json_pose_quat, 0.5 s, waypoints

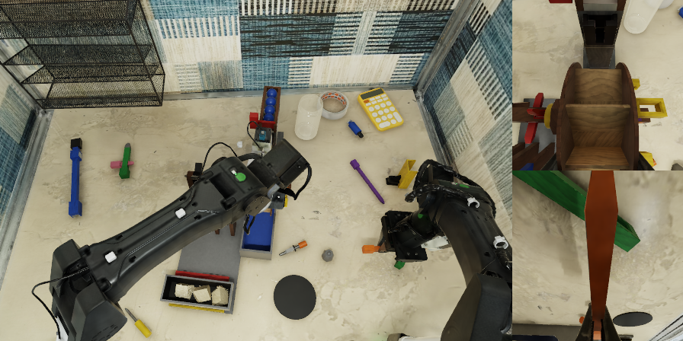R 233 -330 68, -1 25 -97, -100 3 1, 7. L 353 -66 165, 52 -8 -85, -17 -99 -1, 58. Camera 19 -46 827, 49 -2 -87, -5 -100 -1
{"right": {"position": [0.233, -0.330, 0.068], "rotation": [0.086, -0.690, 0.712, 0.093], "gripper": 0.007}, "left": {"position": [0.353, -0.066, 0.165], "rotation": [0.020, 0.958, -0.084, 0.272], "gripper": 0.058}}

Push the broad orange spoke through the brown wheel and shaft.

{"right": {"position": [0.263, -0.325, 0.077], "rotation": [0.066, -0.843, 0.522, 0.112], "gripper": 0.000}, "left": {"gripper": 0.017}}
